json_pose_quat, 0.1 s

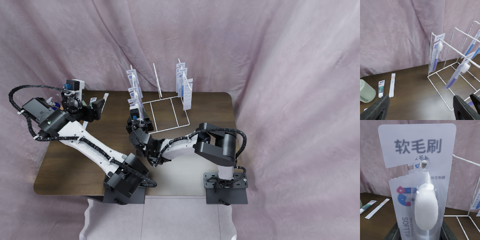R 238 163 239, 97 23 -1, 23 -97 3, 41. L 230 316 337, 89 -24 -38, -26 -96 -1, 80. Camera -183 -11 907, 50 -1 -87, 0 -100 1
{"right": {"position": [0.238, 0.163, 0.239], "rotation": [0.070, -0.706, -0.092, -0.698], "gripper": 0.041}, "left": {"position": [0.230, 0.316, 0.337], "rotation": [0.071, 0.822, -0.113, 0.553], "gripper": 0.080}}

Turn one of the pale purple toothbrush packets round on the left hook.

{"right": {"position": [0.247, 0.163, 0.239], "rotation": [0.076, -0.705, -0.097, -0.698], "gripper": 0.038}}
